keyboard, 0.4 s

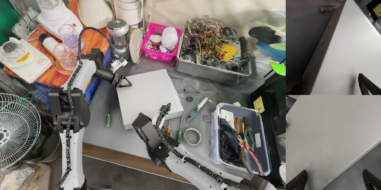R 31 623 235, -6 67 74, 82 45 -34, 93. L -85 625 445, 79 61 5, 47 -55 -69, 93. Camera 699, 0 86 51, 100 -1 0

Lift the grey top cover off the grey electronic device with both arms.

R> d15 r31 w24 i4 q5 j6 L> d6 r2 s44 k8 q3 j1
